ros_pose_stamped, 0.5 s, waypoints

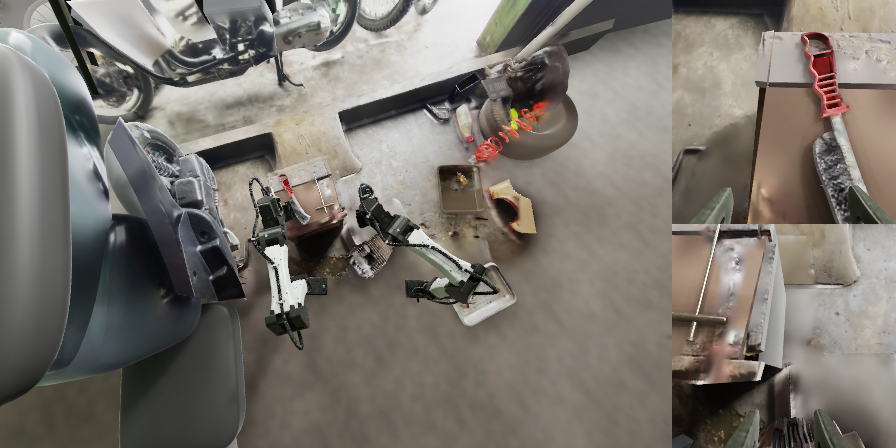R 316 49 450, 54 32 -78, 40 -91 -10, 33. L 316 384 443, 61 20 -77, 36 -93 4, 73. Camera 73 141 1244, 22 1 -98, 3 -100 -1
right_pose: {position: {x: 0.3159, y: 0.0494, z: 0.4497}, orientation: {x: -0.927, y: -0.178, z: -0.311, w: 0.112}}
right_gripper: {position: 0.0327}
left_pose: {position: {x: 0.3158, y: 0.3843, z: 0.4429}, orientation: {x: -0.923, y: -0.178, z: -0.339, w: 0.045}}
left_gripper: {position: 0.0727}

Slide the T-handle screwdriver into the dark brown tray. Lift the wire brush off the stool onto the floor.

right_pose: {position: {x: 0.3506, y: 0.1841, z: 0.4195}, orientation: {x: -0.897, y: -0.214, z: -0.353, w: 0.160}}
right_gripper: {position: 0.0316}
left_pose: {position: {x: 0.3303, y: 0.3319, z: 0.4211}, orientation: {x: -0.911, y: -0.263, z: -0.309, w: 0.075}}
left_gripper: {position: 0.0718}
